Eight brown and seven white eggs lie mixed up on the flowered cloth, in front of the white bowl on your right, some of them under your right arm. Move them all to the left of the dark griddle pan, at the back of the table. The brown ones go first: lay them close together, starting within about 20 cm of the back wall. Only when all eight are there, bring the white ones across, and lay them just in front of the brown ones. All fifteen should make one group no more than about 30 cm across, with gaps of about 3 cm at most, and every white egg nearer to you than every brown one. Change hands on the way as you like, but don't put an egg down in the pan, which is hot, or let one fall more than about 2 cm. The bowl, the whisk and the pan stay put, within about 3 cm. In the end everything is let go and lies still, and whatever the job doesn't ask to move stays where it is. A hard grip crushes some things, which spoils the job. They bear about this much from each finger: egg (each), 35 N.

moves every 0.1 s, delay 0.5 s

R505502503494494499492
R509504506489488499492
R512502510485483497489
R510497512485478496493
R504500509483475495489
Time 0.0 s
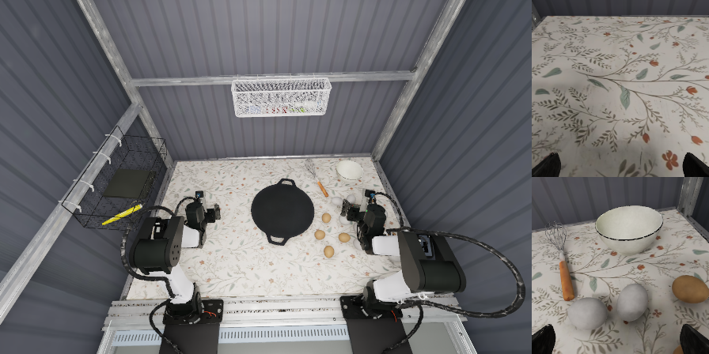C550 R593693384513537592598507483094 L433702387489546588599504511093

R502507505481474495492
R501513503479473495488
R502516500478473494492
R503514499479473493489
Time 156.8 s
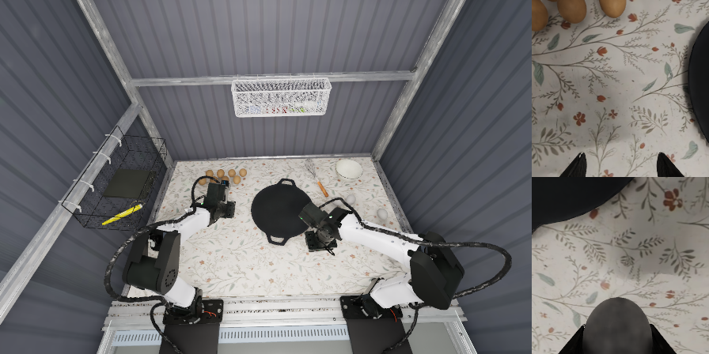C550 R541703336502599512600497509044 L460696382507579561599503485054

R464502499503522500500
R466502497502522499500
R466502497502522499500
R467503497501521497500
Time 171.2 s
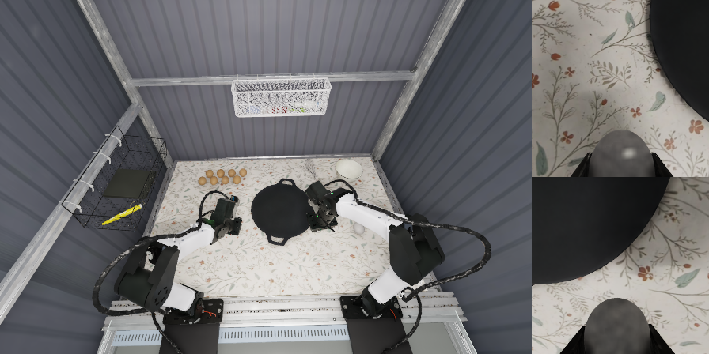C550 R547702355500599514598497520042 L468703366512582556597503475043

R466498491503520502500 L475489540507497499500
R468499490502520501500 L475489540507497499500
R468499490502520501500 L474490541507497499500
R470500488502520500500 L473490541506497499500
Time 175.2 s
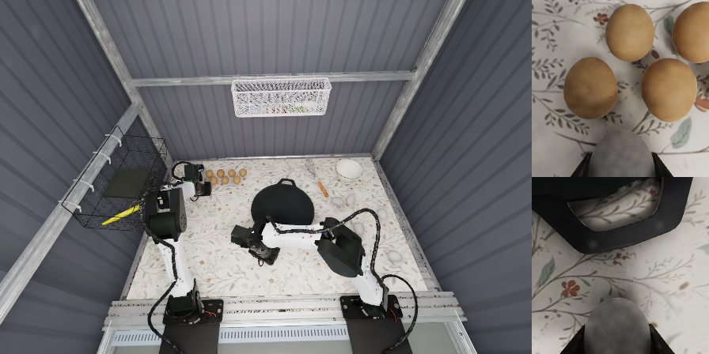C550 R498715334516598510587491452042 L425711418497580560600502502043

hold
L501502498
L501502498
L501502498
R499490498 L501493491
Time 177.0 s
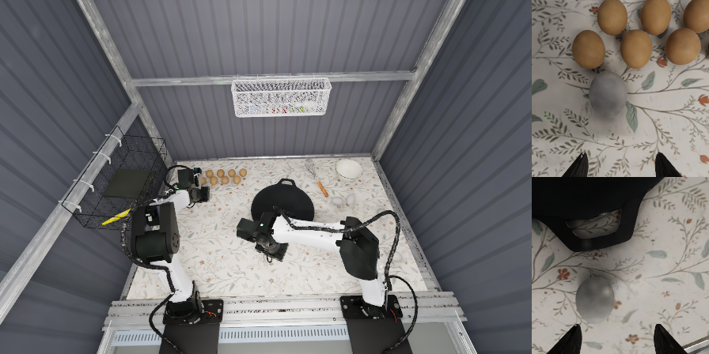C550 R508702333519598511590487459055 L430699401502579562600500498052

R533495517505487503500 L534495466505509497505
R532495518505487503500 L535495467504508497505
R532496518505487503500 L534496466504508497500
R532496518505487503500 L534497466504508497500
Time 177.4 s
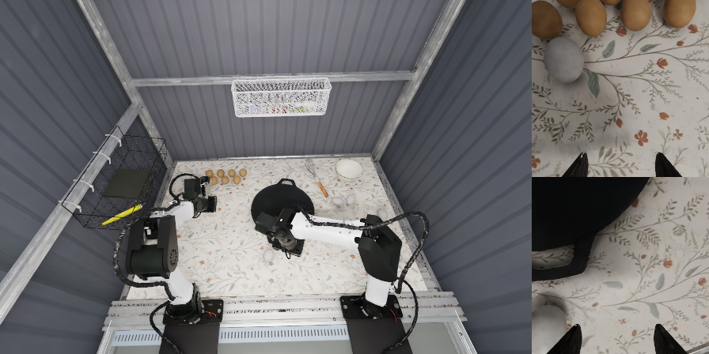C550 R522702336521597512593484467055 L440699389508578562599499489052

R533496518505487502500 L532498465504507497500
R532496518505486502500 L531499465503507497500
R532497518506486502500 L530499465503506497500
R532497518506486502500 L528500466503505498500
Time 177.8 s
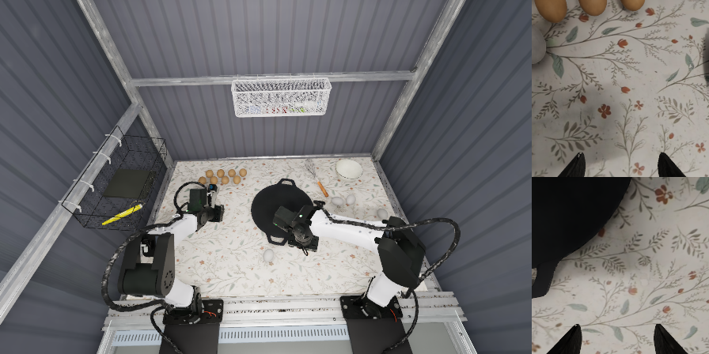C550 R535702340520597515596484475055 L450698378515576563598497480056

R532497518506485503500 L527501465502505498500
R531497519506485503500 L526502466502504498500
R530498518506485503500 L525502466502504498500
R528498518505484503500 L524504465502504499500
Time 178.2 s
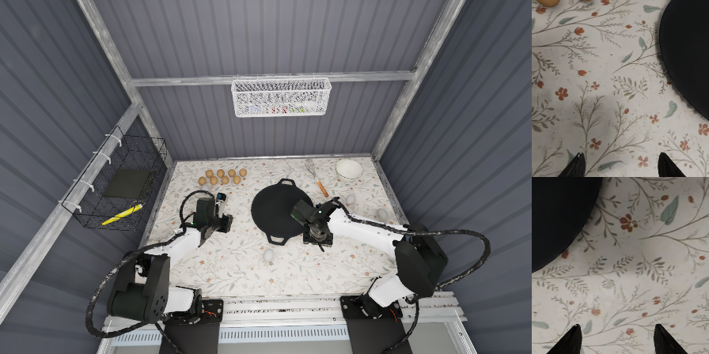C550 R548702343519597517597484483055 L461697367523574564596495471056

R528498518506484504500 L523505465501503499500
R528498519506484504500 L523505465501503499500
R528498519507483504500 L521506465501502499500
R527497520507483504500 L520507465500502499500
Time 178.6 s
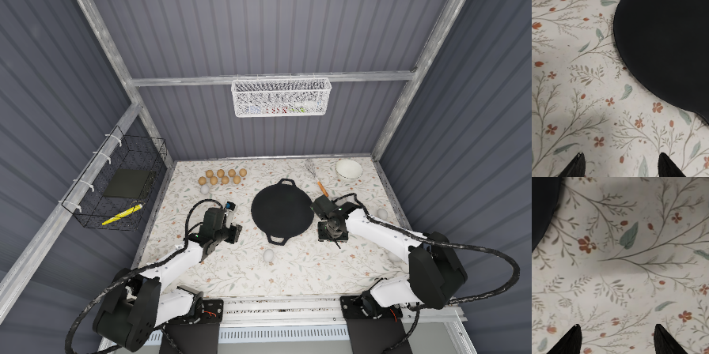C550 R561703347519596520598483491055 L472696356532571563592492462056

R527497521507482503500 L518508466500501500500
R526496521508483503500 L516508468500501500500
R514496518508485503500 L507509478
R511497517508486503500 L503509482500498501500
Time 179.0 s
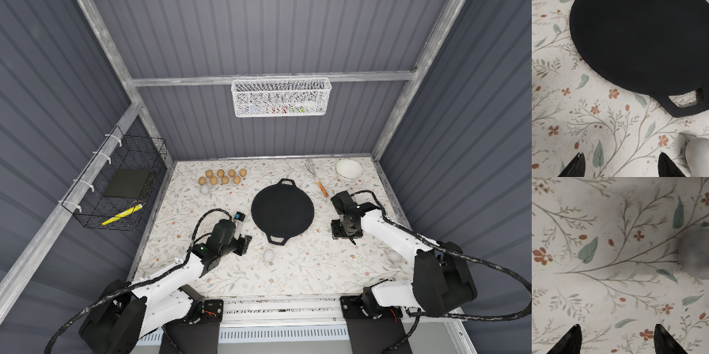C550 R574704350517596522599483499055 L483695345540568562588491454056

R510498516507487503500 L503508484501498501500
R512498516507489503500 L504508483
R511499515506491503500 L503507485501499501500
R506497515507491503500 L500507490
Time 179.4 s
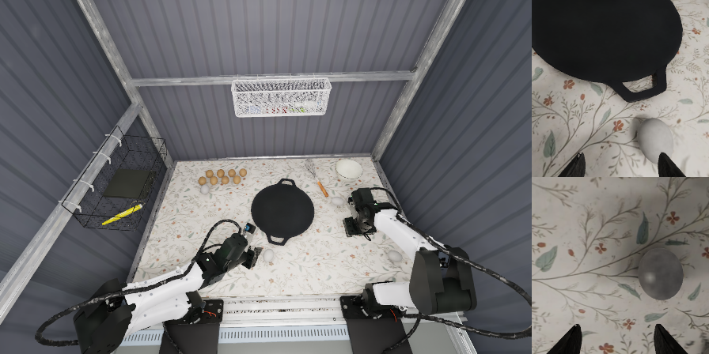C550 R586704353514596524598483508055 L493695334547566559584488446056

R504496515507492503500 L499508492501498502500
R503495516507493503500 L499508493502498502500
R503495516507494503500 L499506494502498502500
R503494517507495503500 L500505494
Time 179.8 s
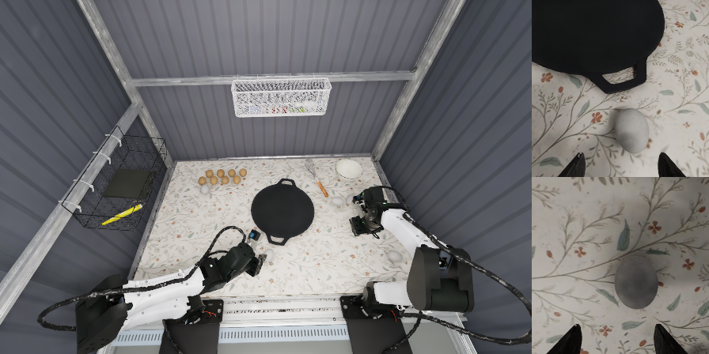C550 R592704355512596526597484515055 L497695328549566557582487445056

R504492518508495503500 L499505494502499501500
R503490518509496503500 L499504496
R501489519509496502500 L497502499
R499488519509497502500 L496503500502498501500
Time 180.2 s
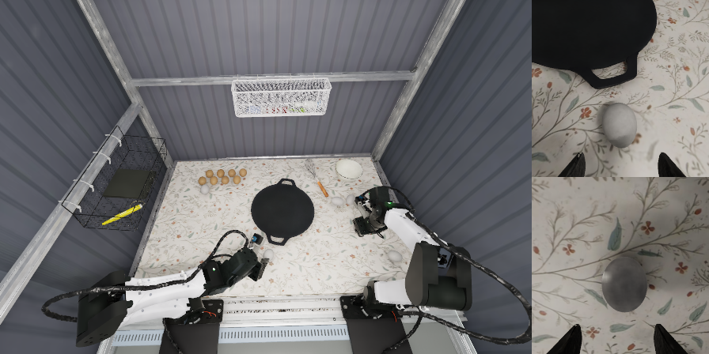C550 R595706355510596526597484520055 L499696325549566557582487444056

R498489519509497502500 L495503500502498502500
R497489518509498502500 L495504500502499502500
R497489517508498503500 L495504500
R497489517508498503500 L495504501
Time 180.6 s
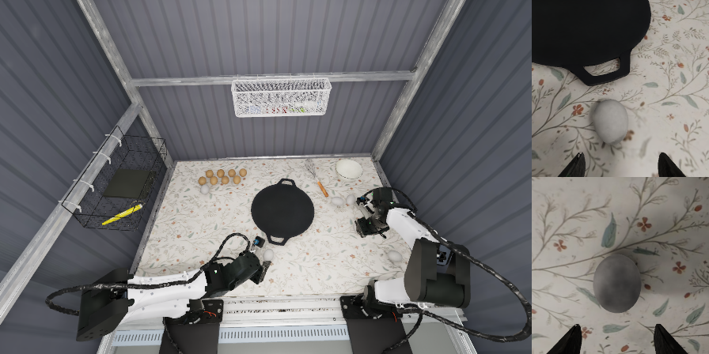C550 R597707355509596525597485521055 L500696323550566557582487444056

R498490515507498502500 L496504500
R499494510506499501500 L496503500
R499497505503499501500 L497502500
R500498502
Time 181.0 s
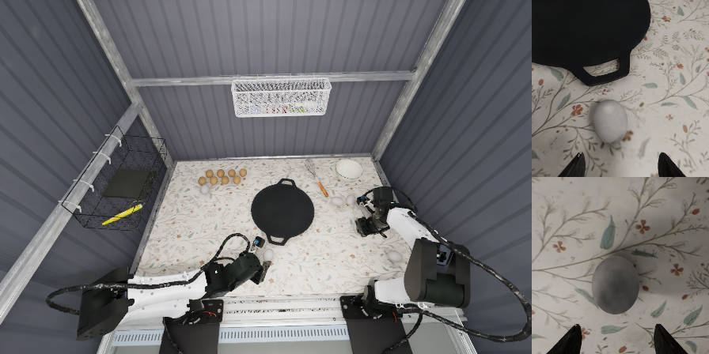C550 R597706355509596526596485522055 L500696323549565557582487444056

hold
hold
hold
hold
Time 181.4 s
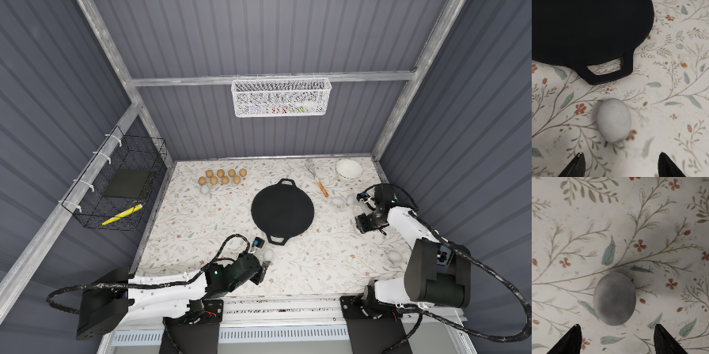C550 R596704359507595532596486523055 L499697323548565558583489445056

hold
hold
hold
hold
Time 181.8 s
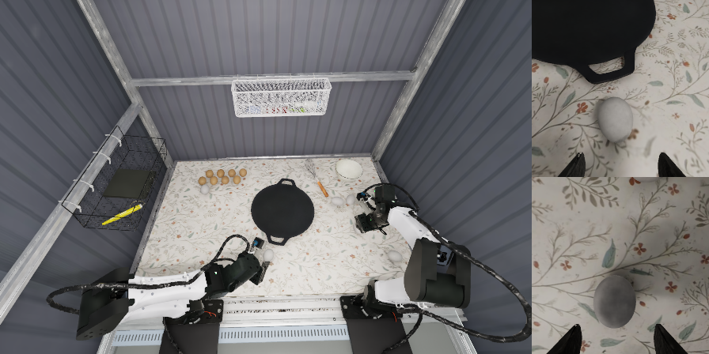C550 R596704360506594533596486523055 L499697323548566559583489445056

R500507500497501500500 L504508504498497502500
R500514501494502501500 L508516509496495505500
R499524502490502502500 L512524516494491509500
R499531502487503502500 L518521521494487510500
R498530502488503502500 L520513526496487507500
R499525502490503501500 L518512526497487507500
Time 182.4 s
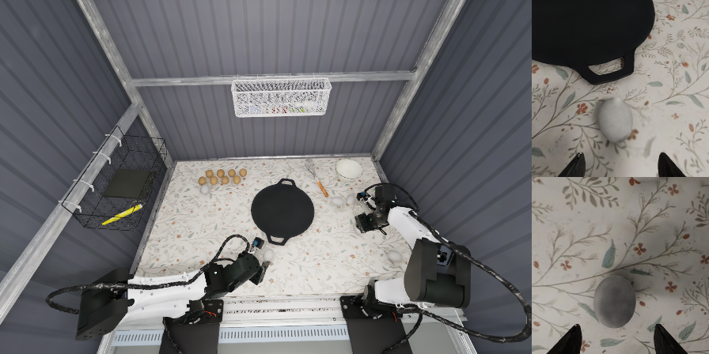C550 R596704360506594533596486523055 L499697323548565559582490444056

R500518502493502501500 L508511520497490506500
R500514501495502500500 L504509514498492505500
R499510500496502500500 L499505508498495503500
R499508498497502500500 L498503505499496503500
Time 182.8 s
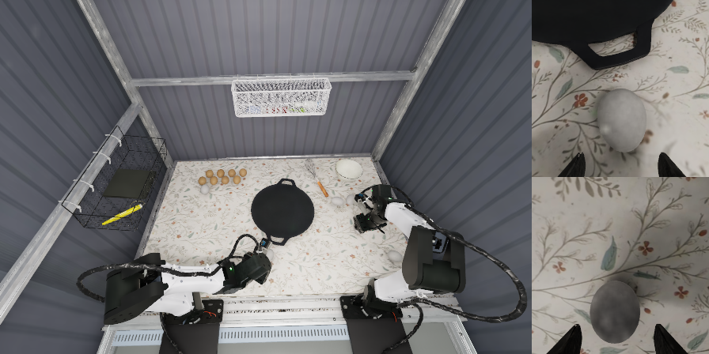C550 R596709360504597526596489524055 L500707325536575556586498448056

R499507498497501500500 L498501504499497502500
R499506498497501500500 L499501504499497502500
R499506497497501500495 L499501504499497502495
R499506497497501500495 L499501504499497502495
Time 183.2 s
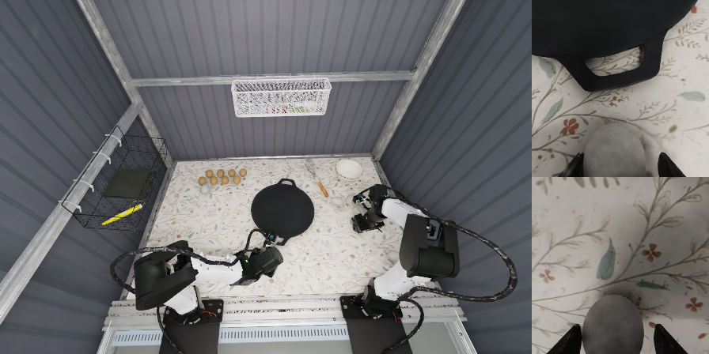C550 R596714361503598518597492523055 L506712332526578557590502456056

R499506497497501500494 L498501503499497502494
R499504497498501499494 L498501501499498501494
R499502498499501499494 L498501500500499501494
R499501499499500499494 L499501500500499501494
R499501499499500500494 L499500500500500500494
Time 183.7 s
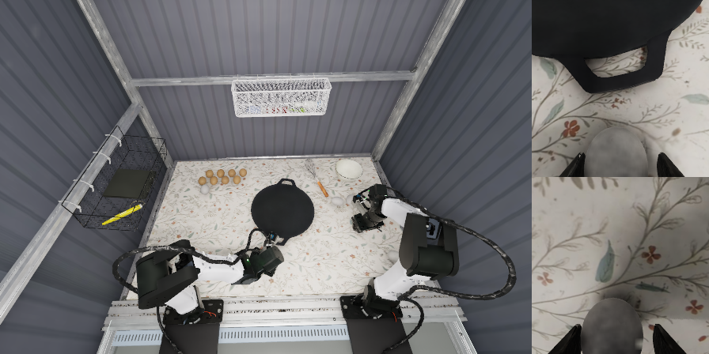C550 R596715361503598518597493523052 L506712332525579557590502457053

R499501499499500500494 L500500500500500500494
R499501499499500500495 L501499500500500500494
R499501499499499500495 L501499500500501500495
R499501499499499501507 L501499500500501500495
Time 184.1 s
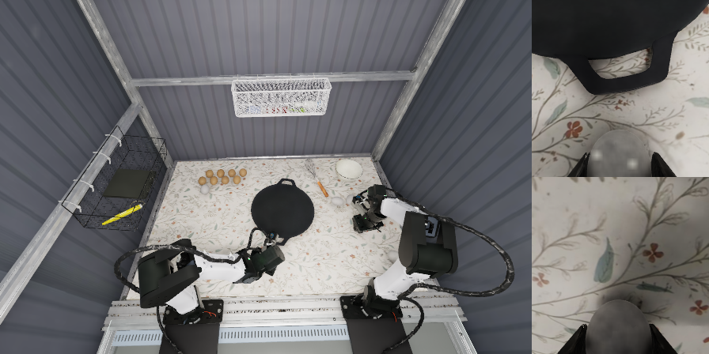C550 R596716361504599516597493522044 L505712333523579557591503459045

R499489499 L501489500500501499507
R499478499 L500478501
R497466498500501501500 L495469507500499499500
R494456498501503501500 L492462514
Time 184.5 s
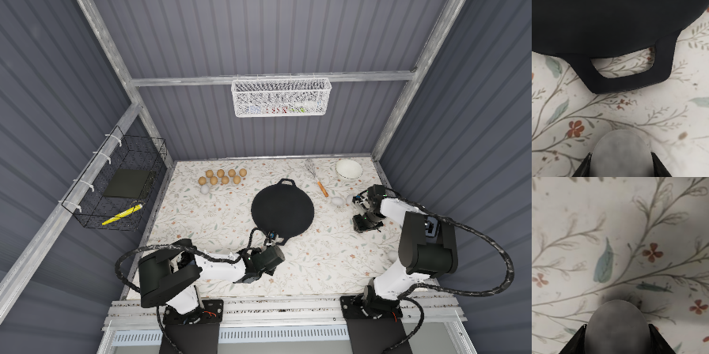C550 R596716361504599516597492522043 L505712333522579557591504459041

R483458492501506501500 L484471521501498499500
R474463488501508502500 L478483523500498500500
R465478482499510502500 L476494524499499501500
R463487481499512502500 L478497525499500500500
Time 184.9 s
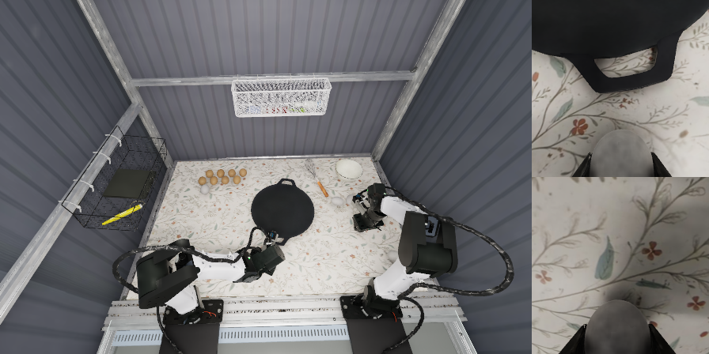C550 R596715361504599514597493522043 L505711333521580556591505459041

R463494482499513501500 L480497526499501499500
R465498481499514501500 L483496527500502498500
R466502480499515501500 L485495528501502497500
R467502481500515501500 L487494530502502496500
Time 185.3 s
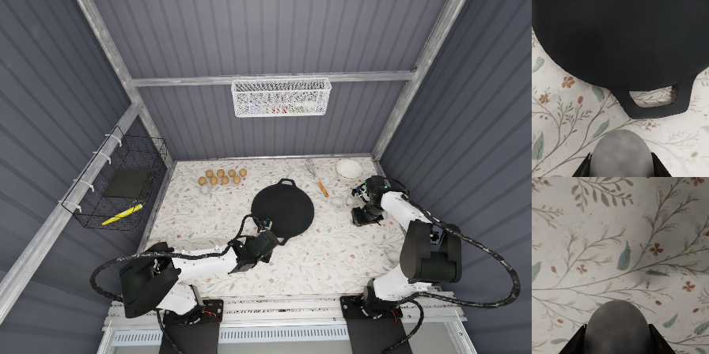C550 R590703361503599516598493519043 L499701342518578560594504467041

R466501483500516501500 L488494532503502496500
R466500485501516501500 L489493534503502496500
R467500486502516500500 L491492536504502496500
R467501486502516500500 L491491537504502495500
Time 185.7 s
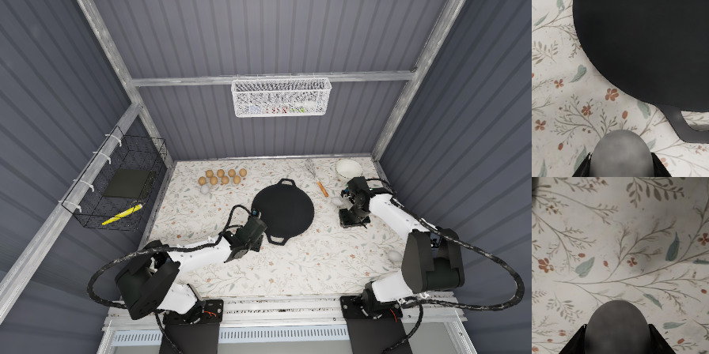C550 R576701357503599515599495513043 L488702352511580559596506474041

R468502487502516500500 L490491537505502496500
R468502489501516501500 L489491537505502496500
R467503491501516501500 L489491538505502496500
R465501494503516501500 L489491539505502496500
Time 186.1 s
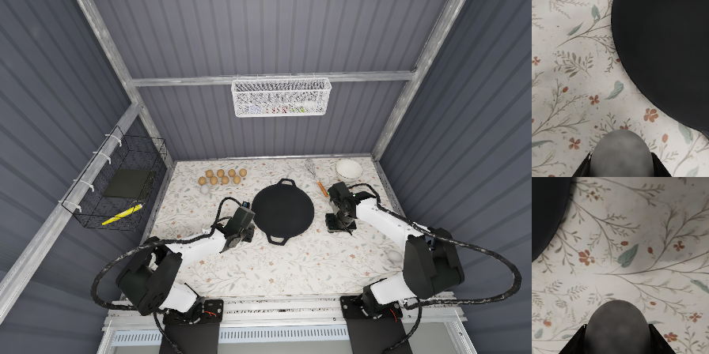C550 R562702352503599513600496504043 L479703361508581559598506479041

R462497496504516501500 L488490540505502496500
R462496497505516502500 L488490539505501496500
R462496497504516502500 L487490539505501496500
R463498496504516501500 L487491539506501496500
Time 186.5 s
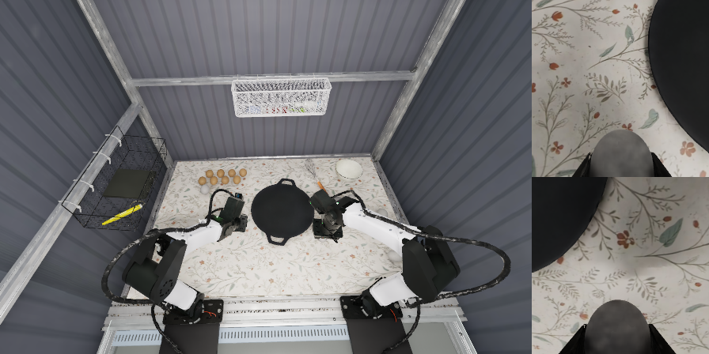C550 R550703347505599512600496495043 L471703371505580559599505484041

R463498496504515501500 L486492539506501497500
R464498495504515501500 L486492540506501497500
R465498494503515501500 L486491540506501497500
R466497494503515500500 L485490541506501497500
